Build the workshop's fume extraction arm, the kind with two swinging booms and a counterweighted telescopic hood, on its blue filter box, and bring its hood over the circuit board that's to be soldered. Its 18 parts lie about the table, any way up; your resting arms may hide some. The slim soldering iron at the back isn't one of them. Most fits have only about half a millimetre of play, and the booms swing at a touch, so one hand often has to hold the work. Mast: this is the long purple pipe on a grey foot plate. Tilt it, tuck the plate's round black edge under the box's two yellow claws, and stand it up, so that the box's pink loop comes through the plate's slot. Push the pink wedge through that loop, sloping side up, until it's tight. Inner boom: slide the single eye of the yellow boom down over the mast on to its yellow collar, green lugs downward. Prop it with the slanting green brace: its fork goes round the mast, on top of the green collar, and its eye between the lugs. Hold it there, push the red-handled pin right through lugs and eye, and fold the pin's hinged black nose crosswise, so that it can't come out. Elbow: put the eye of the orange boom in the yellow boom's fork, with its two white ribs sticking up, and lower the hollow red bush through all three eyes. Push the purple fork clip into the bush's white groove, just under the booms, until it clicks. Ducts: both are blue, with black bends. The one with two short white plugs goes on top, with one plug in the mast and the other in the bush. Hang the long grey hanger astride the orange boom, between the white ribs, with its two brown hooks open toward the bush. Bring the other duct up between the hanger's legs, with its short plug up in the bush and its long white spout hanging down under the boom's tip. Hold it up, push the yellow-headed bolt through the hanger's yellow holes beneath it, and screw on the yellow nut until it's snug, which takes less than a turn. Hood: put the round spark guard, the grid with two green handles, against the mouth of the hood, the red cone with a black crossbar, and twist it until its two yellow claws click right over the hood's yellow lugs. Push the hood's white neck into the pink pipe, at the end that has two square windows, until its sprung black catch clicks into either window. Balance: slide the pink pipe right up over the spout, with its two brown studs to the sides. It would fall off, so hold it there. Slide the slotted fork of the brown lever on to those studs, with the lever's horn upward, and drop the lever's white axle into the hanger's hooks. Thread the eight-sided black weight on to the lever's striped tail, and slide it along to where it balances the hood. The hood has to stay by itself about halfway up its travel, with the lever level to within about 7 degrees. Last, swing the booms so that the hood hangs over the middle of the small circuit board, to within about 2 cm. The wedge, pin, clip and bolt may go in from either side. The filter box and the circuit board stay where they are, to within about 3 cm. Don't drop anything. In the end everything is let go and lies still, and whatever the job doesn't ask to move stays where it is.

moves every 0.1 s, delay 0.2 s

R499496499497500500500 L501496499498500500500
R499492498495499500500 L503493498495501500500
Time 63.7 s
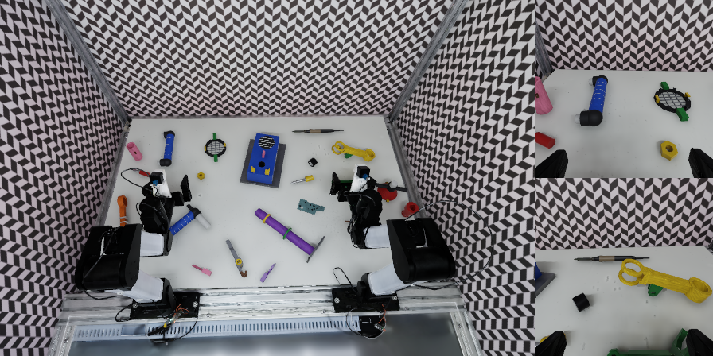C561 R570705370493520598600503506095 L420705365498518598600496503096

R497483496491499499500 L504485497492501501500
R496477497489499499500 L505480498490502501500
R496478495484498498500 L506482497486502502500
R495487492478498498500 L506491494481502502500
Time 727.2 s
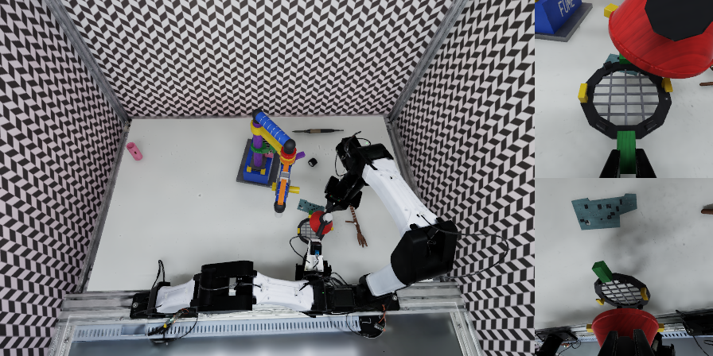C561 R548697331474596487587517454014 L536719308509544589600493493014

R489503498501505502490 L499496501
R489504497501505502490 L500497500
R489504497501504502490 L500498500
R491502498502503502490
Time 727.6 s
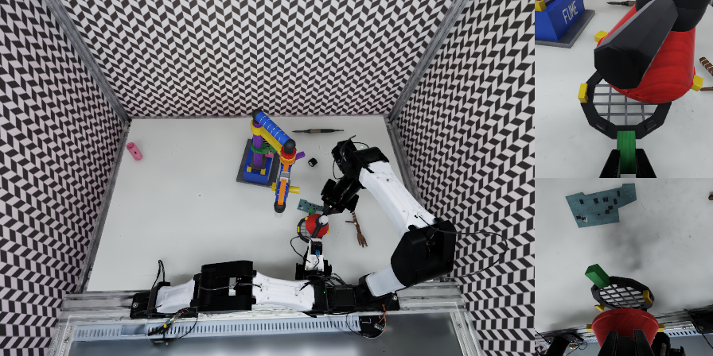C561 R546699330474595486585516450014 L536718308508542590600494494014

R493499500503503502490
R494498501503502502490
R495498501503501502490
R495498500503501501490
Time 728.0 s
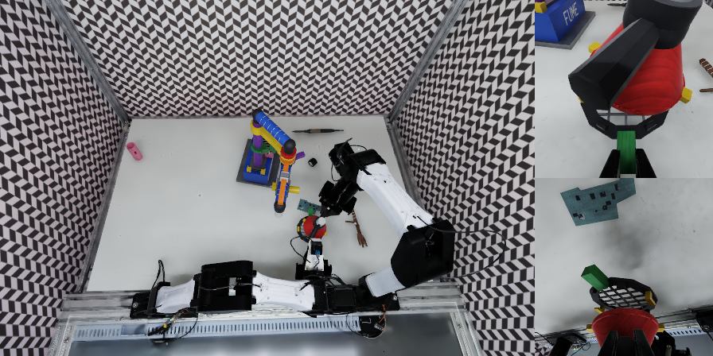C561 R544700329473595485584515447014 L536717308508542591600494494014

R495498500503501501490
R496498500
R498499501
hold
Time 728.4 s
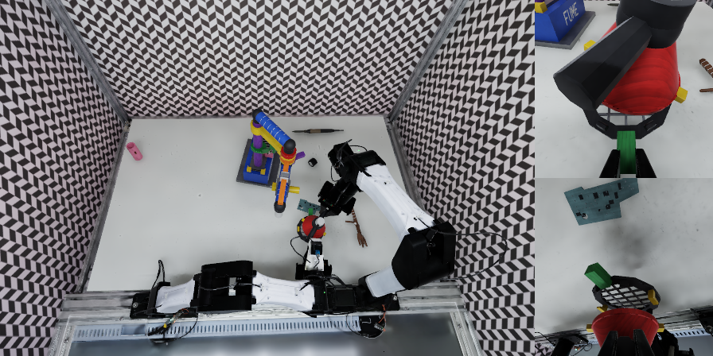C561 R543700329473595487583517447014 L536717308508542591600494494014

hold
hold
hold
hold
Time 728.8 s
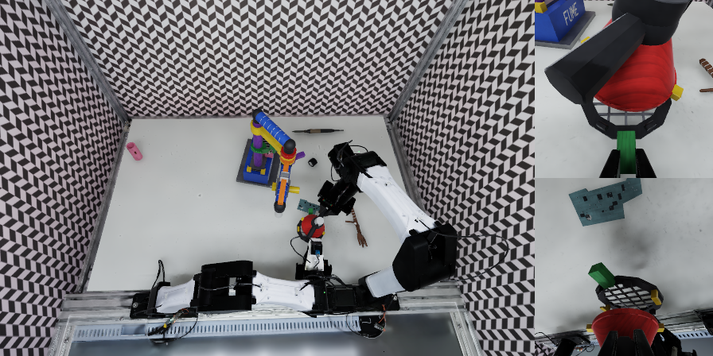C561 R543700329472595489583518446014 L536717308508542591600494494014

L501495500
L502491500
L503488500
L504484499
L504483499
L503483499
L501484498
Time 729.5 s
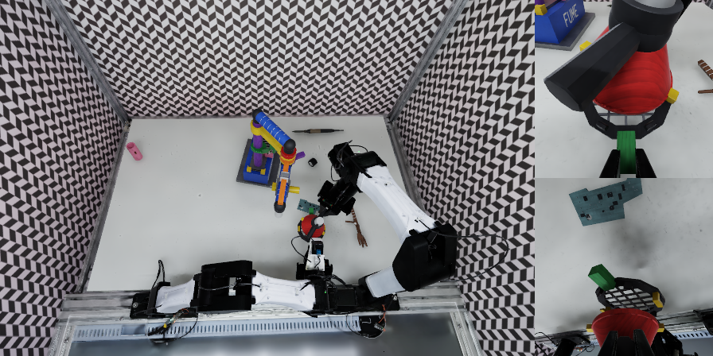C561 R543700329472595489583518447014 L536716308508542591600494494014

L500485498
L499485498
L498485499500500497490
L498485499500500500490
